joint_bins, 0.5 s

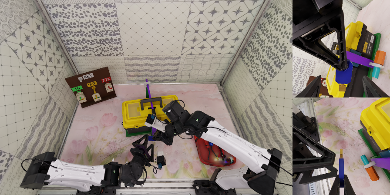R joints 49 79 78 -56 -23 -14, 172 0 242, 2 64 -76, 94 -27 -21, 8. L joints -89 61 29 17 -63 51, 154 31 231, 89 -43 -14, -31 -34 -89, 70. Camera -107 29 895, 62 2 -78, 0 -100 -2

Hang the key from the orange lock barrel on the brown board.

128 128 128 128 128 128 1 134 132 128 135 134 131 194
